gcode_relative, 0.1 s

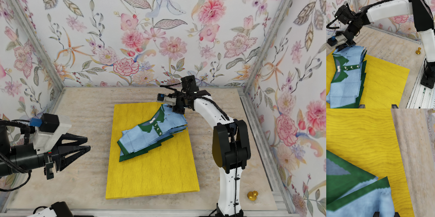R 500 -95 146, 45 53 -72, 88 -13 46, 12. L 107 132 446, 46 -81 -36, -87 -49 0, 24. Camera -133 -64 877, 64 0 -77, 0 -100 0

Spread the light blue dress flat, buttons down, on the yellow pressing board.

T1 G91 G1 X1.7 Y-0.5 Z-3.8 A-0.5 B0.7 C-0.6 S7.6
T2 G91 G1 X0.0 Y0.0 Z0.0 A0.0 B0.0 C0.0 S25.0
